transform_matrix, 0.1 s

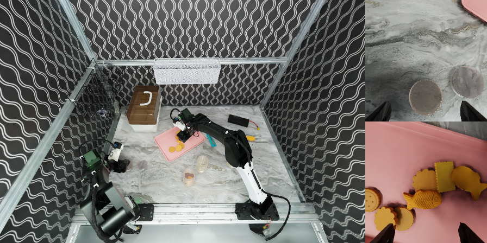R 422 48 70, 24 28 -93, 75 -66 0, 72. L 248 396 95, 62 -17 -77, -27 -96 0, 76. Camera -120 53 893, 63 0 -78, -1 -100 -1
right matrix: 0.612 0.754 0.237 0.422 0.701 -0.657 0.279 0.048 0.366 -0.005 -0.930 0.070; gripper: 0.072
left matrix: 0.738 -0.269 0.619 0.248 -0.204 -0.963 -0.174 0.396 0.643 0.003 -0.766 0.095; gripper: 0.076

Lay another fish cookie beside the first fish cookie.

right matrix: 0.573 0.787 0.229 0.429 0.732 -0.617 0.287 0.057 0.368 0.003 -0.930 0.056
left matrix: 0.738 -0.268 0.619 0.248 -0.205 -0.963 -0.173 0.396 0.642 0.001 -0.766 0.095
